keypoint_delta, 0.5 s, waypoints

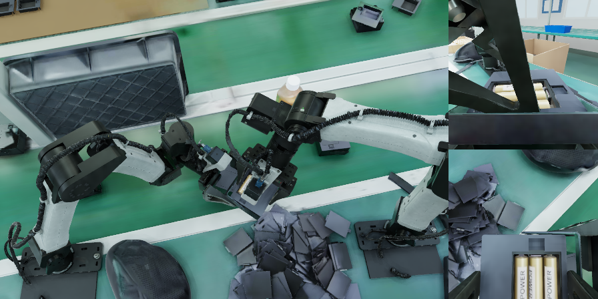R 56 729 246, -38 82 -43, -84 -11 54, 80. L 25 765 262, 83 2 -56, -56 -2 -83, 82. Camera 884, -2 90 43, 100 2 0

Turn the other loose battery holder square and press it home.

R498506500513510503491503518 L500497500516500521488496486
